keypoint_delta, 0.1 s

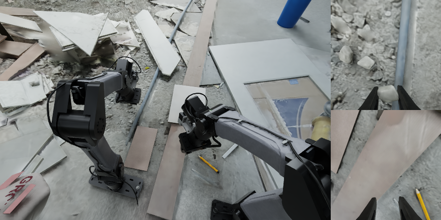R 78 636 289, -25 97 6, 91 22 36, 35. L -155 651 536, 9 93 37, 98 -3 -17, 29. Camera 709, -1 80 59, 100 1 0

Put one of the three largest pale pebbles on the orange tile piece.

R525501485527509489514499500 L521498460474495517522493508
